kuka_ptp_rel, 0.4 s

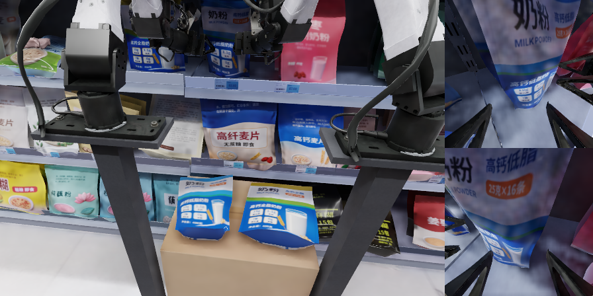R joints 29 130 66 42 3 6, 513 20 99, 84 40 -36, 40 -91 -8, 83. L joints 3 125 55 43 39 9, 504 169 96, 73 -59 -34, -59 -80 14, 83. Camera -362 3 282, 83 9 -56, 12 -99 1

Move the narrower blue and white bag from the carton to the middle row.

R: PTP_REL {A1 10.04, A2 -12.09, A3 -23.24, A4 13.44, A5 10.39, A6 2.26}
L: PTP_REL {A1 -0.28, A2 -15.02, A3 -27.34, A4 15.96, A5 -2.44, A6 -1.77}
L: GRIP(82.8)
